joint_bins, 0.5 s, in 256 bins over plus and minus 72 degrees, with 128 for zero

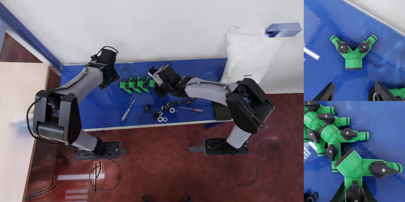R joints 45 108 63 -11 -3 5, 311 18 41, 34 43 -84, 66 -74 -11, 22. L joints -14 97 61 -35 -17 -43, 360 277 70, 36 22 -91, 52 -85 0, 62. Camera -19 53 802, 32 -1 -95, -3 -100 0

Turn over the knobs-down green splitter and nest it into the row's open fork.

128 128 127 131 129 125 0 128 128 128 128 128 128 174
